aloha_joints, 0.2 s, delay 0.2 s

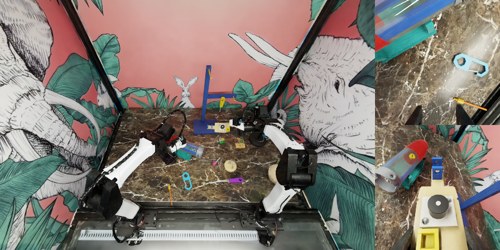R joints -1 103 81 -38 -59 -82, 417 -172 204, 28 85 -45, 91 -9 40, 56. L joints -27 85 71 -63 10 23, 253 135 148, 9 -26 -96, -80 -59 9, 36. Camera -106 52 886, 62 0 -78, 0 -100 0
[-0.467, 1.488, 1.242, -1.104, 0.182, 0.408, 0.39, -0.016, 1.789, 1.418, -0.661, -1.031, -1.434, 0.61]

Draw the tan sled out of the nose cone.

[-0.610, 1.315, 1.084, -1.048, -0.018, -0.137, 0.39, -0.016, 1.789, 1.418, -0.661, -1.031, -1.434, 0.16]
